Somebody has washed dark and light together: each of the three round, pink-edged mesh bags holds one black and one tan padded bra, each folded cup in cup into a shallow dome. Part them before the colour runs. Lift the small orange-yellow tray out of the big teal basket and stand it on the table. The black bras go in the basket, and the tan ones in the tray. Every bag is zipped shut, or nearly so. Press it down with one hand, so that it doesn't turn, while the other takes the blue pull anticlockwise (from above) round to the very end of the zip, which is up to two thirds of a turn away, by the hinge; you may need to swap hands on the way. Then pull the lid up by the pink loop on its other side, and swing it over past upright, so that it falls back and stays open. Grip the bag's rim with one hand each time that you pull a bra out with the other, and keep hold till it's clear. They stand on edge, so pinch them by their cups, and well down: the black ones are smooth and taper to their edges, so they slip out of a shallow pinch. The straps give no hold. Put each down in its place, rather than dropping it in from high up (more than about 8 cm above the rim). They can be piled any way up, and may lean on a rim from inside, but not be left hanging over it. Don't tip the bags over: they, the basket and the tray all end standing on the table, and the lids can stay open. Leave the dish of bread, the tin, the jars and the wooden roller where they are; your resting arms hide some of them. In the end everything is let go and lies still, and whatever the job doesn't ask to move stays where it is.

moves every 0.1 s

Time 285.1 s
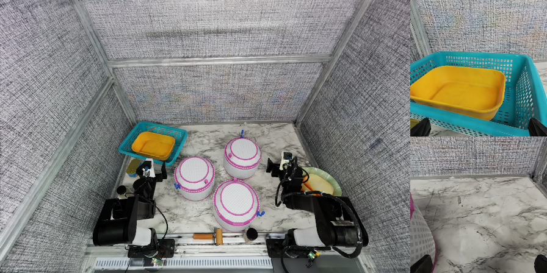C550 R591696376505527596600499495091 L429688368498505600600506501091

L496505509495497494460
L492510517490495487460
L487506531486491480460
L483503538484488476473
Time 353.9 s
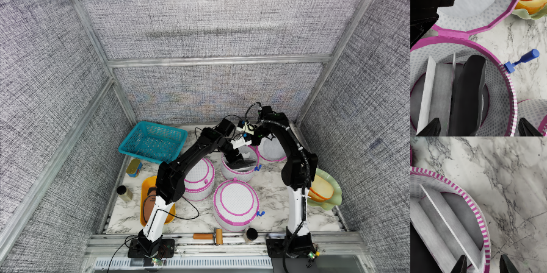C550 R550688399452586518540503592028 L539681369567574500522480405072

R501490503504501499500 L502494500502503496500
R501492503503501499500 L501495499501503496500
R501495501 L500495498501502497500
R501495500 L499496498
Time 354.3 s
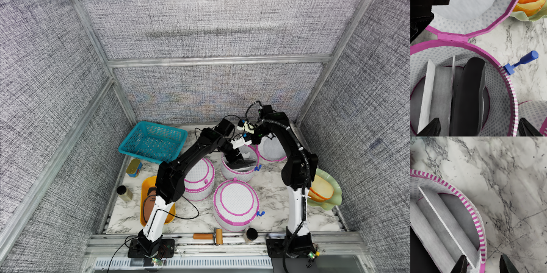C550 R551687400452586520541502591028 L540681370569573499520480404072

R500495499 L499494499
R500495499 L500491499
R500495499 L500491500
R500497499 L500495500
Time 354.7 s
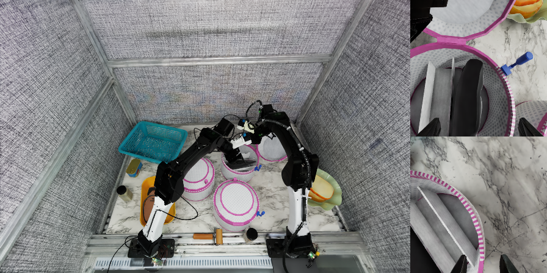C550 R551685400453586521541500591028 L540679369570571500519481404072

hold
R500502499
R500503499
R500502500
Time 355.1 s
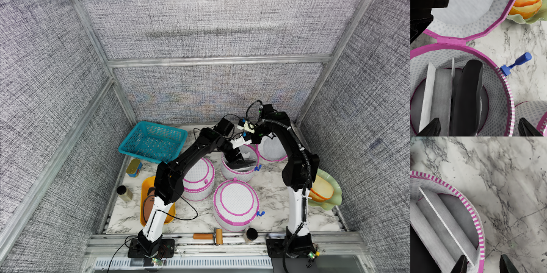C550 R551685400453586521541500591028 L540679369570571500519481404072

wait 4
R496513504501500501500 L502506504
R493525508502499501500 L505511507501499499500
R493530506 L507523508
R494525506502499501500 L508536508501498500500
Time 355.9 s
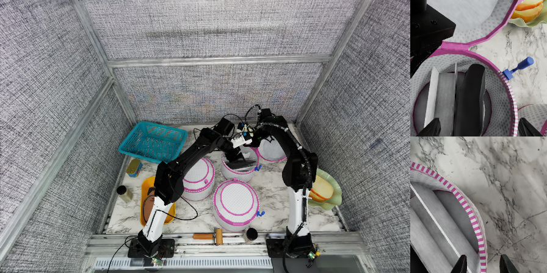C550 R551694400453586519541502591028 L541680371571570501519483403072

R493513506502499501494 L508549504
R494506504502499501494 L509552503499498501500
R495504502 L508545503499498501500
R496504500 L508538503
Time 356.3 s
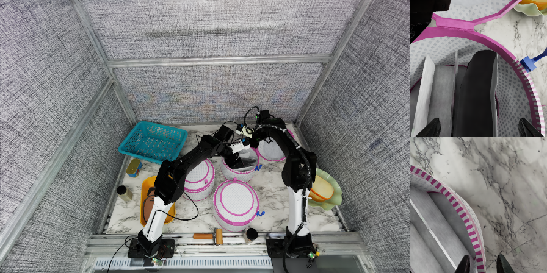C550 R550695401453586521541500591023 L541691371571571501520481404072

R497504499 L507531501499499502500
R497504499 L505529499498499503500
R497503498 L504525497497500503500
R497503498 L504525497497500503500
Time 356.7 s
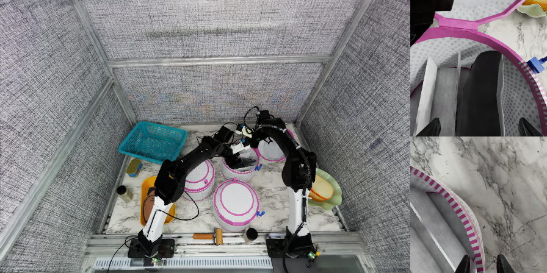C550 R550696401452585521541500591023 L542692372572570503521483404072

R498503498 L503525496496500504500
R498502498 L503525496496500504500
R499502498 L503525496496500504500
R500502498 L502521496497500503500
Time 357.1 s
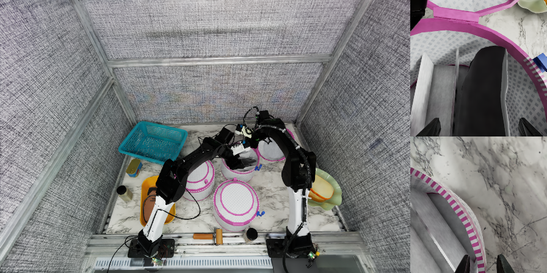C550 R549696401452585521540500592023 L542697372570571501521481404072

R500501499 L501513498
L499505499
R502501500 L499503499
hold
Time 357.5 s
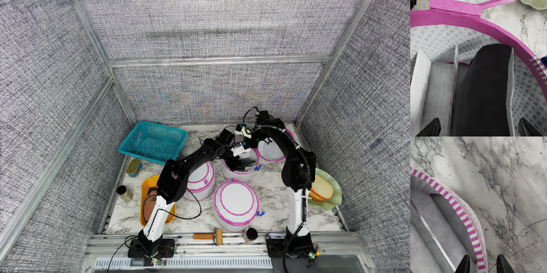C550 R549696401452585521540500592023 L543698372570571501521481404072

L499502499
L499502498
L499501498
L499501498
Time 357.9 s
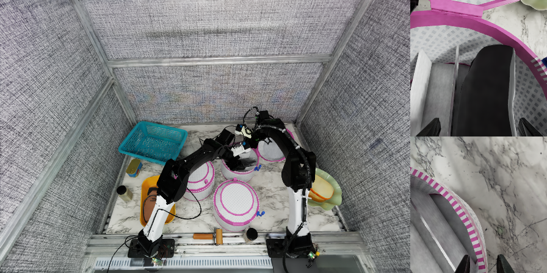C550 R549696401452585521540500592023 L543698372570571502521481404072

L499501498
L499501498
L499501498
L499501498
L499501498
L499501498
L499501498
L499501498
L499501498
L499501498
L499501498
R500500500500500500478 L499501498499500501460
R500500500500500500478 L498502498499500501460
R500500501500500500493 L500496501500500500460
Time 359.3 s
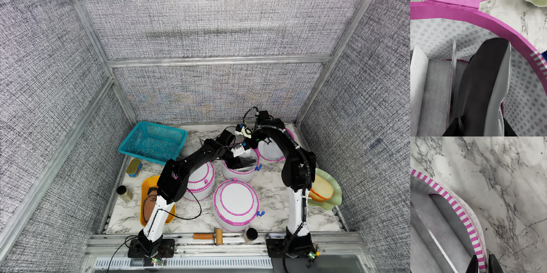C550 R549696401452585521540500592008 L542699371569572501522480404035

R500500501500500500494 L500492502501500499464
R500500501500501500494 L500492502501500499465
L500492503501500499465
L500492503501500499465
L500492503
L501492503
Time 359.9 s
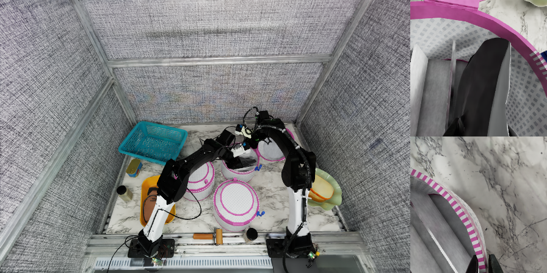C550 R549696401452585521540500592008 L542699371569573500522480404035

L501492503
L501492502
L501494503
L502494503
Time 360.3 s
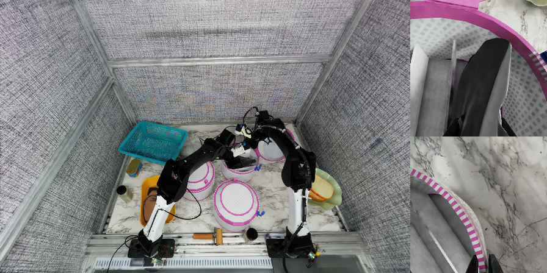C550 R549696401452585521541501591008 L542699371568573500522480405035

L502494503
L502495503
L502495503
L502496503
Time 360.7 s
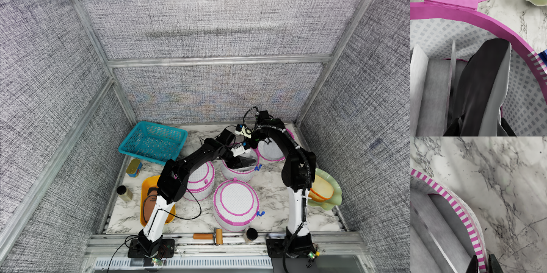C550 R549696401452585521541500591008 L542698370568573500522480405035

L502496502
L502496502
L503496502
L503496502
L503496502
L502496502
L503496502
L502497502
L502497502
L502497502
L502497502
L502497502
L502498502
L501498502
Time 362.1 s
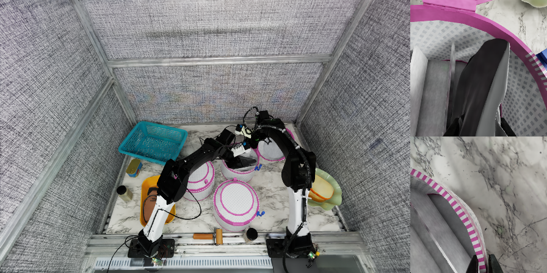C550 R549696401452585521540500591008 L542698370569573500521480404035

L501498502
L501498502
hold
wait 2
L498494499499499501490
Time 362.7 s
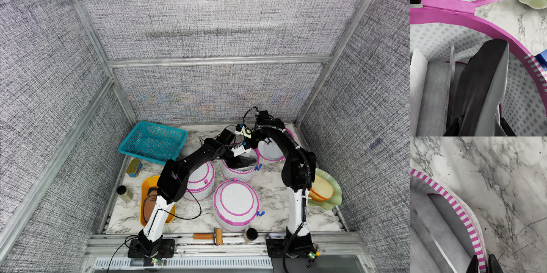C550 R549696401452585521541500591007 L543698370569572500521480404034

L495489496497499503490
L496469497497499503490
R499500498 L496453497497498503490
R499500497 L497443492497497500490
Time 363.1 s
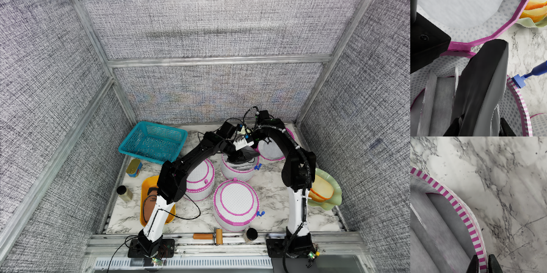C550 R549696402453585523541499591007 L545681373574567504519485403034

R499501496 L496447485495495499490
R499500497 L489454478494493500490
R498500497 L486445475496492498490
R498500497 L474441479501492498490
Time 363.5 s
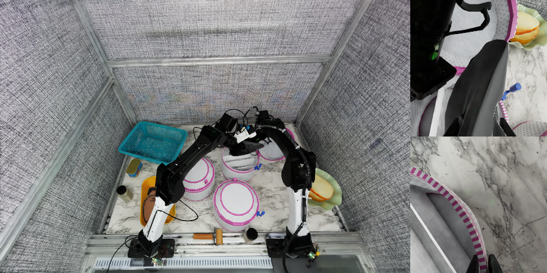C550 R549696402453585522541499591007 L545665372577563509523486404034

R499500497 L462443485504491499490
R499500497 L441461497505488503490
R499500497 L425483507503484507490
R499500497 L412501522503480510490
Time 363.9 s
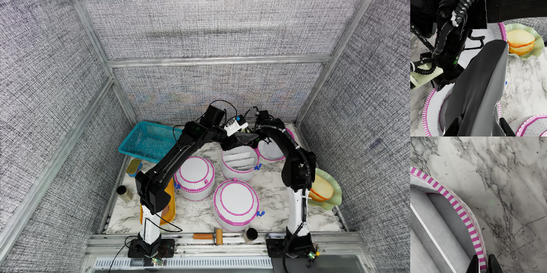C550 R549696402453585522541499591007 L530647370578558523532495405034

R499500498 L410506529505478510490
R499500498 L412510530507478511490
R499500498 L415512530508479511490
R499500498 L417516532507479511490
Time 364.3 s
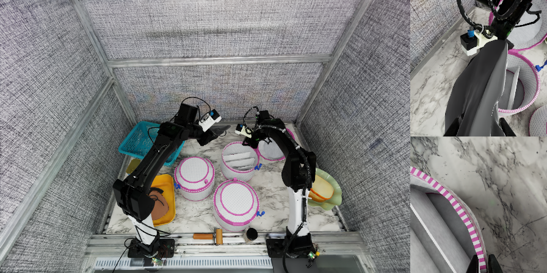C550 R549696402452585522541499591007 L503647381567560545552506415034

R499501498 L417521534507479512490
R499500498 L418528535505479513490
R499500498 L419532534504479514490
R499500498 L420534532504479514490
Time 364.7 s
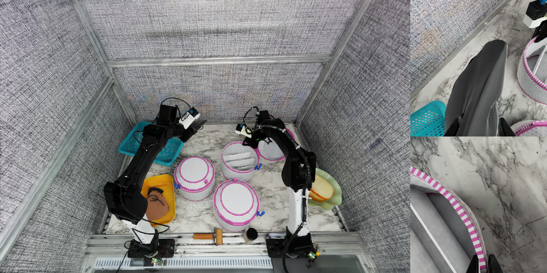C550 R549696402452585522541499591007 L477653393549561562568517429034

R500500498 L420534531503480514490
R499500498 L420535529503480515490
R499500498 L420535529503481515490
R499499498 L422546528500481515490
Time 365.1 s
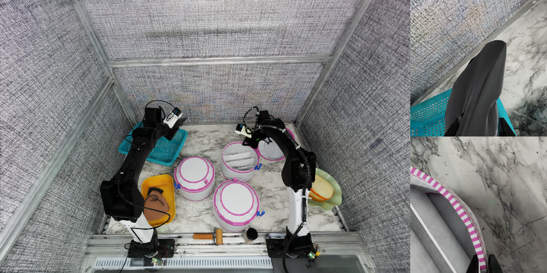C550 R549696402452585522541499591007 L453659403528560575578531445034

R499498499500499501494 L423556527498482514490
R499496499500499501522 L431567523496484512490
R499495499500499501522 L439573518495486510490
R500493500501500501517 L459573510494490507490
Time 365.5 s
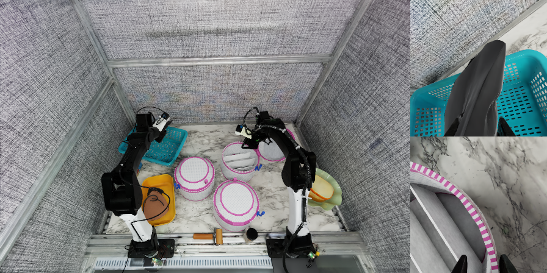C550 R548696399450585518540505591028 L432674411511562578582539458034

R502491507505500499500 L475571505495493505490
R505484505504500498500 L487565498495496503490
R507476503503500498500 L492561494494497502468
R509462504504500497500 L493547492494497502472
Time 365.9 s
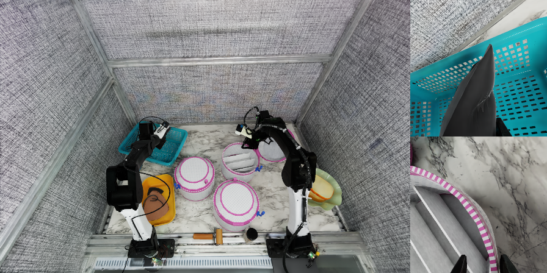C550 R548693397449585515540508591028 L429690412508563577582540459028

R511452508507500498500 L494536492493497501472
R509461512509500498500 L494526491494497501472
R508479514508500498500 L494524491493497501490
R508497515506500497500 L494525490492497501529
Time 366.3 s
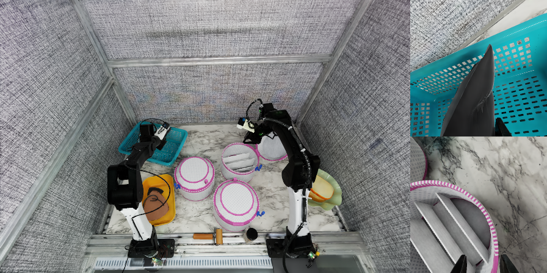C550 R548681396448584517540507591028 L429691412507562578581542459030

R508500518507500497500 L494527489491497501529
R507500521508500497500 L494527488491497501523
R507502522509500497500 L494527488491497501500
R507502522509500497500 L495527488491497501500
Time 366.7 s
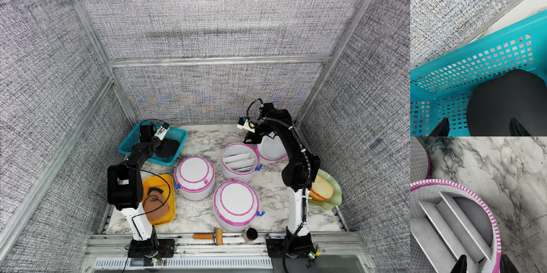C550 R549680395449584516540507591028 L429693412506563577581542460055

R507503522509500497500 L496523490492498500500
R506503521508500497500 L497516492494498500500
R505501518508500497500 L498507495497499500500
R503499512506500497500 L500502497
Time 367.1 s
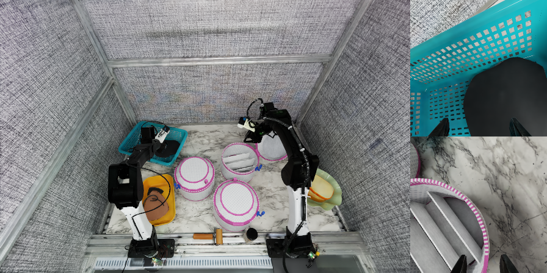C550 R550681399450584519540503592028 L428698410504568574582540459055

R502497506504500498500
R501497503 L501498500
R500497501 L501497500
L501497500
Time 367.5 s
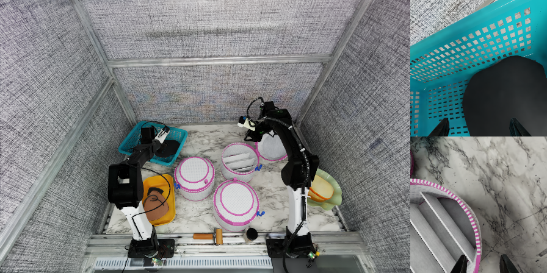C550 R550681401451584522540499592028 L428699409504568573582540458055

R499501498 L501497501
R499501498 L501497501
R499501498 L501497501
R500501498 L501497501
R500501498 L501497500
R500501498 L500497501
R499501498 L501497501
R499501498 L501497501
R500501498 L500497501
R500501498 L501497501
L501497500
L501497500
L500497500
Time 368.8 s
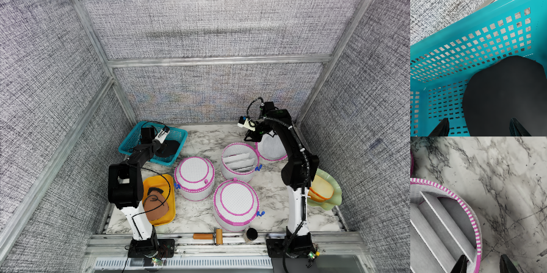C550 R550681400451584522540500592028 L428699409504568573582539459055

L500497501
L501497500
L500497501
L500498501
L500498500
R500499500 L499492490499500500500
R500500500 L497485479497500500500
R501500497498502500500 L498473465496498500500
R502499495498503499500 L499466455496496499500
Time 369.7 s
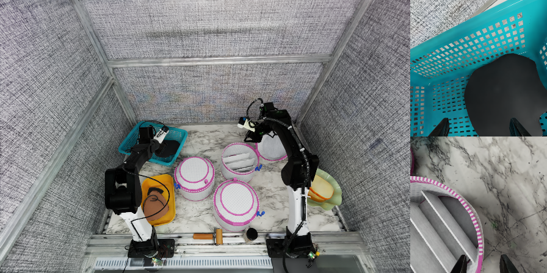C550 R550682400451585521540501592028 L428694405504568573582539459055

R503494479494509496500 L513465447495492496500
R505490463490514494500 L525469443493489494500
R506478446490518491500 L542478443492487492500
R503469436491520490500 L555485444492487491500
